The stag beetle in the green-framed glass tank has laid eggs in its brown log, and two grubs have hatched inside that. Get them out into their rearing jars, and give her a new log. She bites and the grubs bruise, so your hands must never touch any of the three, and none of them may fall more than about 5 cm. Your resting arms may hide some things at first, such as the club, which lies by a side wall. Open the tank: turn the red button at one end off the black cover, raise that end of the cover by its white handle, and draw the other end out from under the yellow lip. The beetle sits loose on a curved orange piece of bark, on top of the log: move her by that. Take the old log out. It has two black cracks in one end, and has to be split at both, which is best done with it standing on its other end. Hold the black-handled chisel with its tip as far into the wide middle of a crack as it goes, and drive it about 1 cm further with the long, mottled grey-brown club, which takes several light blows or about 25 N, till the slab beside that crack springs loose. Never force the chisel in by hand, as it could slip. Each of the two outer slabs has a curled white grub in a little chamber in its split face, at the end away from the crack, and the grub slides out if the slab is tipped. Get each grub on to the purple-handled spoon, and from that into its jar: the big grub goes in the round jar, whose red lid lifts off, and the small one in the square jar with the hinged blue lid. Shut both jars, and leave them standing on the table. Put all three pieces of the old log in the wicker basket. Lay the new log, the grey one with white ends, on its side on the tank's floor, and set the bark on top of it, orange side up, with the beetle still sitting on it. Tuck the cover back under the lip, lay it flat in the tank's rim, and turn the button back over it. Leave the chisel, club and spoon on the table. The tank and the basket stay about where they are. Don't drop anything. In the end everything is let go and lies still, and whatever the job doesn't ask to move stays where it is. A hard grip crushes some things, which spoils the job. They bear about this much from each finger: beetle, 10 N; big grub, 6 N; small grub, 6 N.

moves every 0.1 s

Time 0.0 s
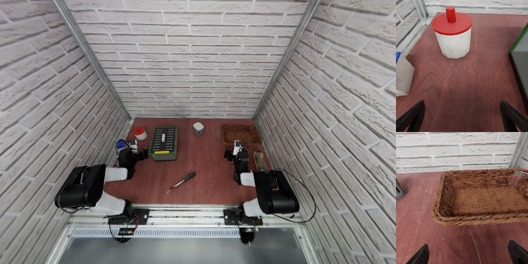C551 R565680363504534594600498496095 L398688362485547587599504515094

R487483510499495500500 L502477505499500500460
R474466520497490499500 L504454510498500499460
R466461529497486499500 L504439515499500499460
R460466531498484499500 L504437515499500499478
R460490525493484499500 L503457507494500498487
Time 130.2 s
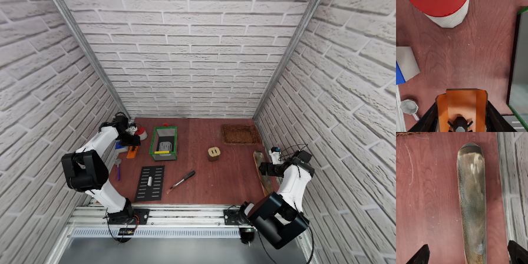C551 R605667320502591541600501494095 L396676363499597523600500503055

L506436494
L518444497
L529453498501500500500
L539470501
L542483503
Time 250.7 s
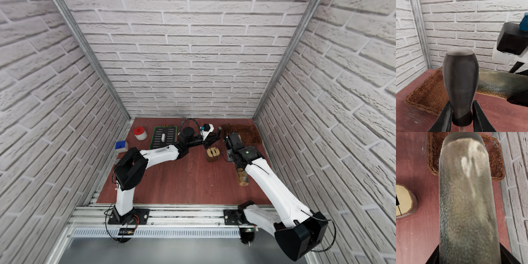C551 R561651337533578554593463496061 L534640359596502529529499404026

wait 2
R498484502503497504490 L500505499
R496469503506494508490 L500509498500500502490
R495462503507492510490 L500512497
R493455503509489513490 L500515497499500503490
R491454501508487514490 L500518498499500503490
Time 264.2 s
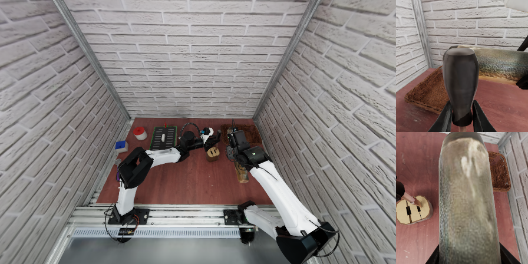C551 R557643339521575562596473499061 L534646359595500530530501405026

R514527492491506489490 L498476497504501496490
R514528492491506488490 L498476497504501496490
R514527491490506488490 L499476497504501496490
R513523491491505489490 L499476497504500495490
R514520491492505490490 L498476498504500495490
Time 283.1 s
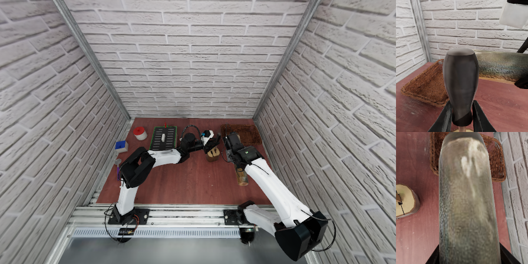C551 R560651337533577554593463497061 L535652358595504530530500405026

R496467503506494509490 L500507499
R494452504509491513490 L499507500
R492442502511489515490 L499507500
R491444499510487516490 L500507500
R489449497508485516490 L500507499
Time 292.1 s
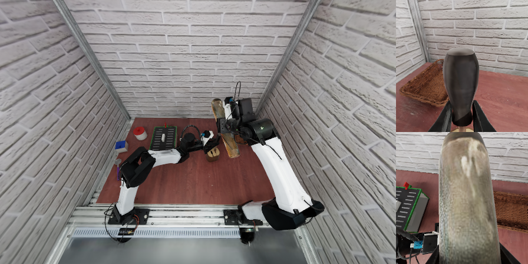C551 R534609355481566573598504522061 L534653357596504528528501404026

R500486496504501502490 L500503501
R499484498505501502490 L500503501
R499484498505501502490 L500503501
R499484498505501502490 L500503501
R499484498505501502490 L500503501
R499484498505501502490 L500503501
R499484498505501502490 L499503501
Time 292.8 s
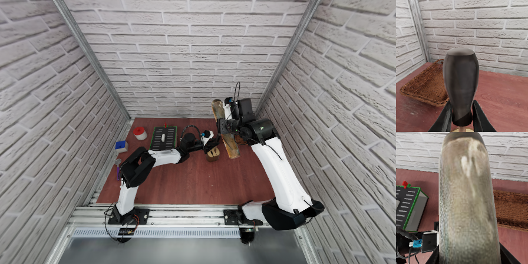C551 R534609355482566573598503522061 L534653358596504529529501404026

R499484498505500502490 L500502501
R500485498505500502490 L500502501
R501487499504500502490
R501489499503500502490
R501489499503500502490
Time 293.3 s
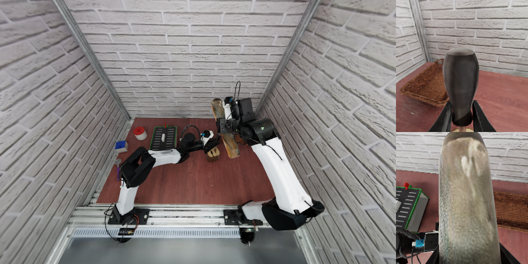C551 R534608355481565574598503522061 L534653358596504529529500404026

R501489498503500502490
R501491498503500502490
R501492498503500502490
R501492498503500502490
R501492498503500501490
R501492498503500501490
R501492498503500501490
R501492498503500501490
R501492499503500501490
R501492499
R501493499
R500493500
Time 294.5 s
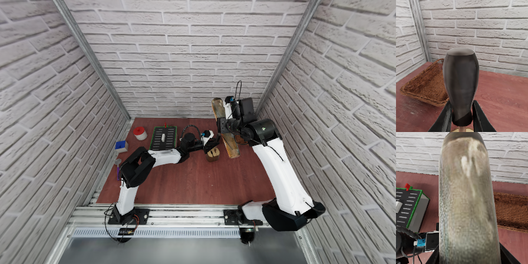C551 R534607355481564574598504521061 L534653358596504529529500404026

R500494500
R500494500
R500494500
R500494500
R500494500
R500494500
R500494500
R500495501
R500496501
R499497501
R499497501
R500497501
R500497501
R499519505495500499490
R499565510483500494490
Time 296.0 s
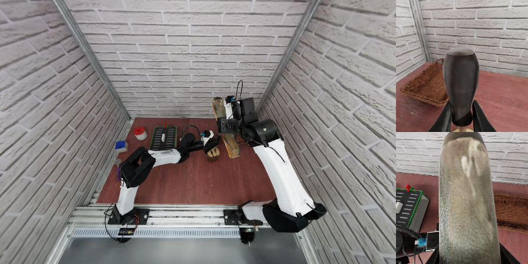C551 R534607355481564575598504521061 L534653358596504529529500404026

R502611510471500489490
R502604507472500489490
R504595501472499490490
R504553499484499494490
R505539494487499496490
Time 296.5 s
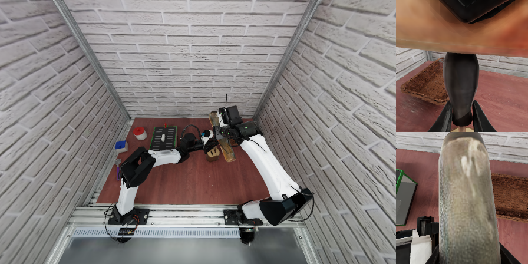C551 R533629358487577563598500520061 L534653358595505530530498405026

R505538491486499495490
R506539489485499495490 L500499498
R506539489485499495490 L500499498
R506538489485499495490 L500499498
R506538489485499495490 L500500498
R506538489485499495490 L500500498
R506538489485499495490 L500500498
R506539489485499495490
R506538489485499495490 L500500498
R506537488485499495490 L500500498
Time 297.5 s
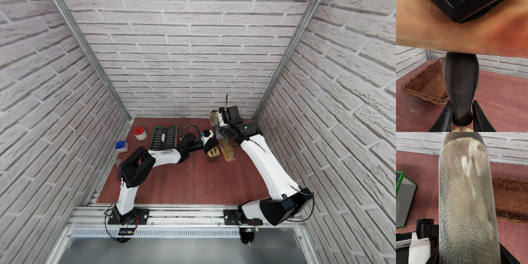C551 R533629359486576564598501520061 L534653359595505531531498405026

R506537487485500495490 L500500498
R506537487485500494490 L500500498
R500500500500500500490 L500500498
L500500498
L500500498
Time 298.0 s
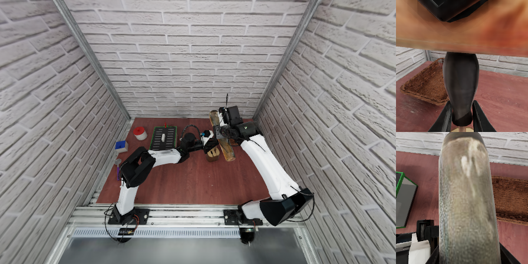C551 R533629359486576564598501521061 L534653358596505529529500404026

hold
R500502499
R499478496504500502490 L499501502
R499434485514500506490 L499501502
R500411477519500508490 L499501502
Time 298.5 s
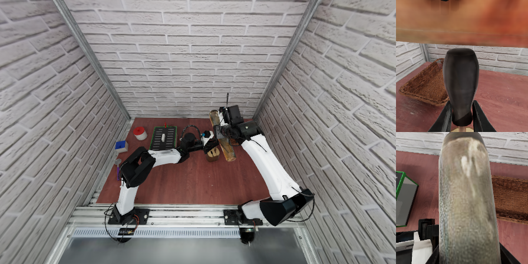C551 R533625358485575565598501521061 L535653357596505528528501404026

R501417481519500508490 L499501502
R502441484515500507490 L499501502
R503471489508501504490 L499500502
R501489495503501502490
R500492499
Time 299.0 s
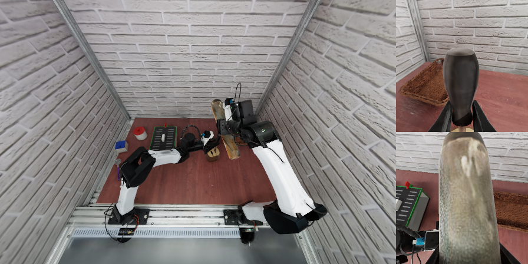C551 R534609354481565574597504522061 L534653357596505528528501404026

R499491500503501502490
R499490500503501502490
R499490501503501502490
R499490501503501502490
R499489501503501502490
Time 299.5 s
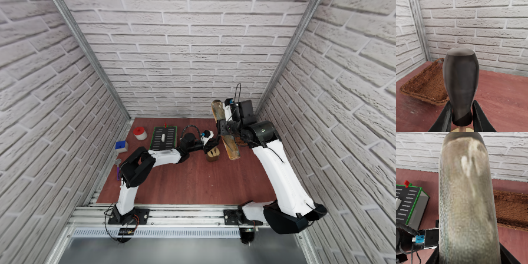C551 R534609354481565573597504522061 L534653358596505529529500404026

R499489501504501502490
R499489502504501502490
R499488502504501502490
R499488502504501502490
R498508506499501500490
R499552511487501495490
R501594512475501490490
R502602509473501490490
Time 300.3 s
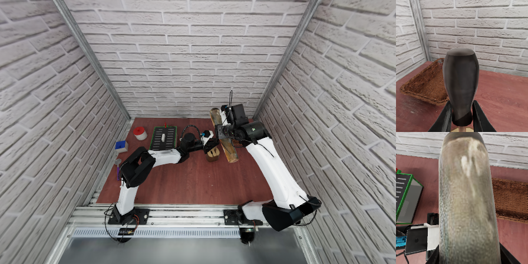C551 R534621354484574566598502522061 L534653358596505529529500404026

R502567506482501493490
R503529500491500497490 L501495498
R504529492489500496490 L502495497504502499490
R504529491489500496490 L502495497504502499490
R505528491489500495490 L502495497504502499490
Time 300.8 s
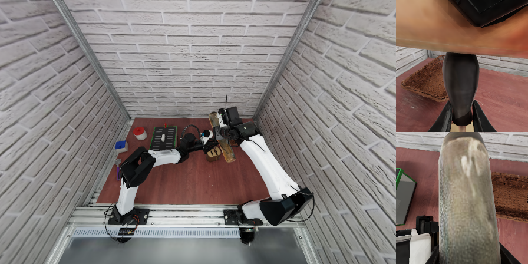C551 R533631358486577562598501521061 L534655359595507531531497405026

R505529491488500495490 L502495497504502499490
R505529490488500495490 L502495497504502499490
R504528490488500495490 L502495497504502499490
R504528490488500495490 L502495497504502499490
R504528490488500496490 L502495497503502499490
R504529490488500496490 L502495497503502499490
R504529490488499496490 L502495498503502499490
R504529490488500495490 L502495498503502499490
R504529490488500495490 L502495498503501499490
R504529490488500495490 L501495498503501499490
R504529490488500496490 L501495498503501499490
R500500500500500500490 L501495498502501498490
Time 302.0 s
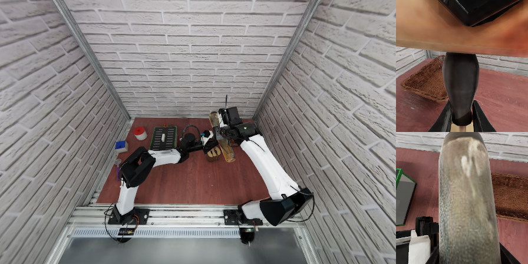C551 R534631358486577562598501521061 L534655358595507530531498405026

L501495498
L501495499
L501495501
L501495501
R499476497505500502490 L501495501
R498430487516500507490 L501495502
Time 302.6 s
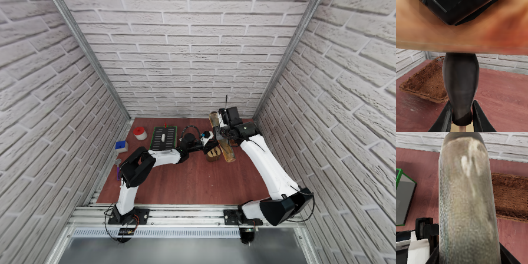C551 R534630358486577562598501521061 L534655357596506529529500404026

R499406480522499509490 L501495502
R499412484521500509490 L501495503
R501436486517500508490 L501495503499498498490
R502468490509501504490 L500495503498498498490
R501489495503501502490 L500495504498498498490
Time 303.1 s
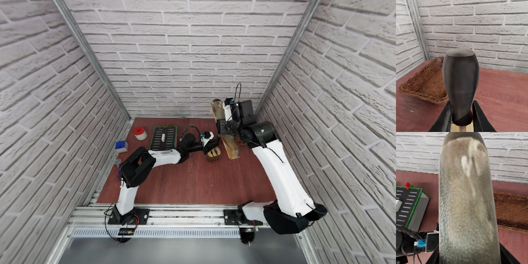C551 R534609354480564574597504522061 L534655357596506528528502404026

R500492499 L500495504498498498490
R499491500503501502490 L500496504498498498490
R499489501503501502490 L500495504498498498490
R498489501504501502490 L500495504497498498490
R498489501504501502490 L500495505497497498490
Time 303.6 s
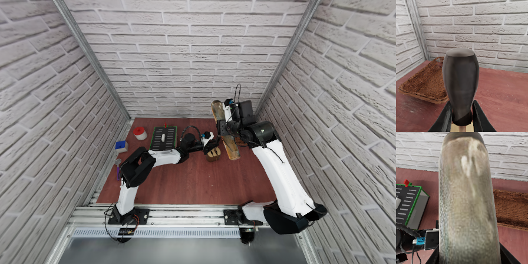C551 R534610353481566573597504522061 L534655357596506528527502404026

R498488502504501502490 L500495505497497498490
R498488502504501502490 L500495505497497498490
R498488502504501502490 L500495505497497498490
R498488502504501502490 L500495505497497498490
R498488502504501502490 L500495504497498498490
R511488494504501502490 L500489502498499498490
R524489486504501502490 L500482500500500499490
R534490478504501502490 L500475499501501500490
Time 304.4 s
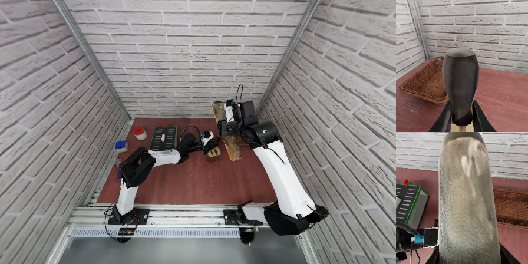C551 R535610353481566572597505522061 L534655357596506528528501404026

R530490478505501501490 L500475499
R527493476504499500490 L500467499
R525499477503498499490 L499458499
R529508477501498498490 L499450499503500497490
R522506482501499497490 L498450498504500496490
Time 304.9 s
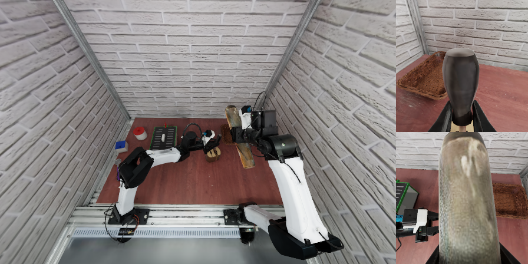C551 R552612344487566574599503515061 L535655357595514527528498404026

R515514485499500494490 L498444498506500494490
R509522489498501492490 L498439500507500492490
R511531490496503490490 L498434501508500491490
R511535494496506487490 L498431501510500490490
R509534497497508485490 L498429500511500489490
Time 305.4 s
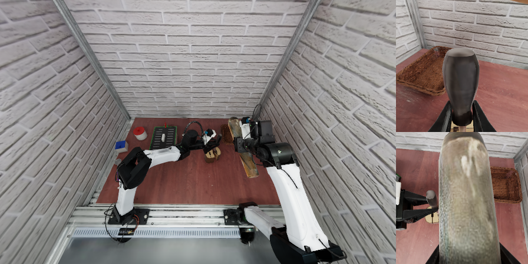C551 R556624338495574567599495513061 L535655357594519526528495404026

R506518501501506489490 L498429500511500488490
R508514503502508491490 L498427500512500488490
R509500505505507494490 L498428500513500487490
R507496504505506496490 L498428500513500487490
R505493503505504498490 L498428500513500486490
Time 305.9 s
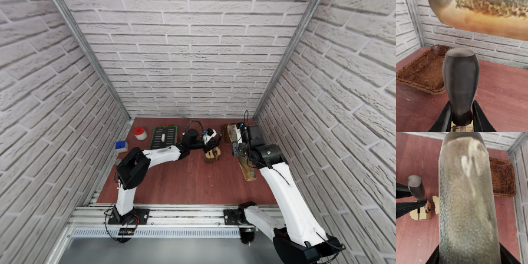C551 R557633338506577564598484510061 L535655357594521526528493404026

R504493503505503499490 L498429501513500486490
R505508501502506495490 L498427501513500486490
R505509501501505495490 L498427501513500486490
R505507500501505496490 L498428501513500486490
R506499501502504498490 L498428500514500486490
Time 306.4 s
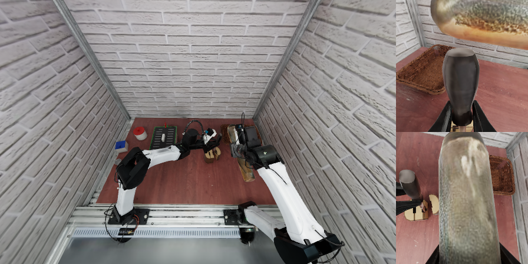C551 R557636338510577563598481508061 L535655357594522526528493404026

R505495502503504498490 L498428500514500486490
R504496501503503498490 L498428500513500486490
R504496501503503498490 L498428501514500486490
R504496501503503499490 L498428500514500486490
R504496501503503499490 L498428500514500486490
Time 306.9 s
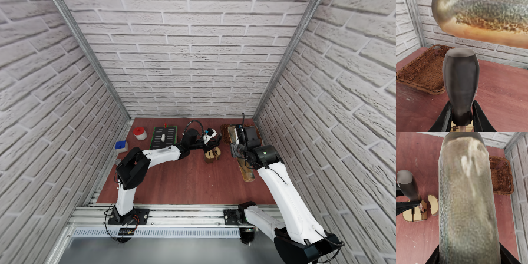C551 R558636338511577563598481507061 L535655357594522526528493404026

R504496501503503499490 L498428500513500486490
R503496501503502499490 L498428500513500486490
R504496501503502499490 L498428501514500486490
R504496501503502498490 L498428500514500486490
R503496501503502498490 L498428500513500486490
R500500500500500500490 L500500500500500500490
hold
L500497500
L500492501
L500493501
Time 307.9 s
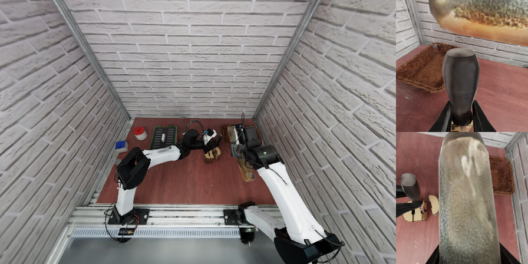C551 R557636338510577563598481507061 L535656356594523525528493404026

R500500500 L500492502
L500493501
L500493501
L500492502
L500493502
L500492502
L500493501
L500493501
L500492502
L500493502
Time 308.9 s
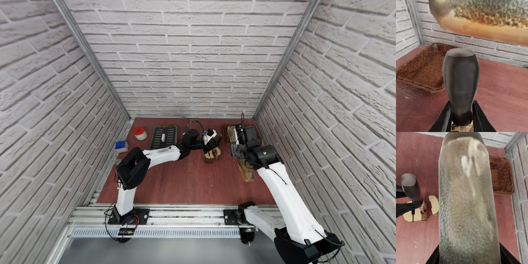C551 R557636338511577563598481507061 L535656356594523525528493404026

L500493501
L500492501
L500493501
L500493502
L500493502
L500492502
R502513499498503496490 L500492502
R504522499497505493490 L500492501
R506529498495507491490 L500493501
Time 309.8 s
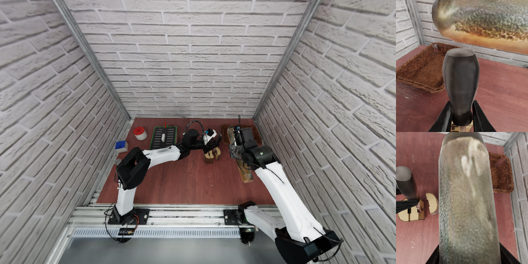C551 R557640337515578561597477506061 L535656356594523525528493404026

R507520500497506493490 L500492502
R508513501499507493490 L500493502
R508509502501507493490 L500493501
R508510501501506493490 L500492502
R508512500499506494490 L500493501
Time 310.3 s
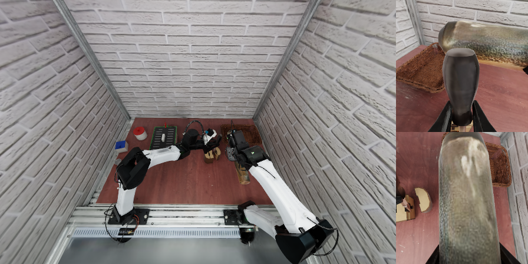C551 R558647337524579557595470501061 L535656356594523525528493404026

R509511499499506494490 L500492501
R508509499499505494490 L500492502
R508508499499505494490 L500493502
R508509498499505494490 L500493501
R508507498499504494490 L500492501
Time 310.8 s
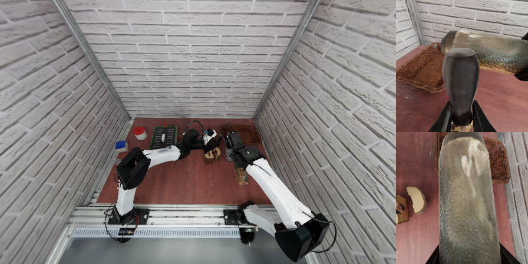C551 R559650337528578556594467498061 L535656356594523525528493404026

R507505497499503495490 L500492502
R507502497499503496490 L500492502
R507501497499502496490 L500492502
R507501497499502496490 L500492502
R507501497499502496490 L500492502
R507501497499502496490 L500493501
R507501497499502496490 L500493501
R507501497498502496490 L500493501
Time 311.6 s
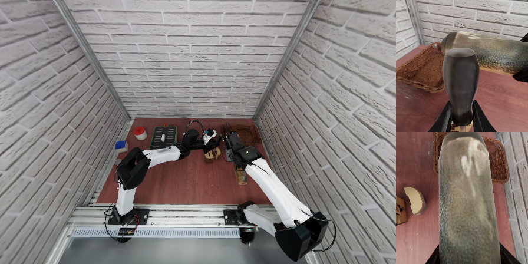C551 R559651337530577556594466497061 L535656356594523525528493404026

R506502496498502496490 L500493501
R506502496498501497490 L500493501
R505501496498501497490 L500493501
R505501496498501497490 L500493501
R505501496498501497490 L500493501
R505501496498501497490 L500493501
R505501496498501497490 L500494501
R505501496498501497490 L500494501
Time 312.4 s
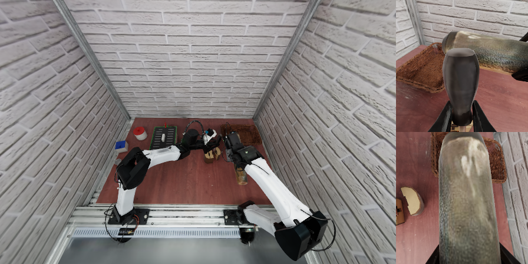C551 R560651337532577555593464496061 L535656356594523525528493404026

R504501496 L500494501
R503501497 L500494501
R502501498 L500494501
R501501498 L500494501
R501501498 L500494501
R501501498 L500494501
R501501498 L500494501
R502501498 L500495501
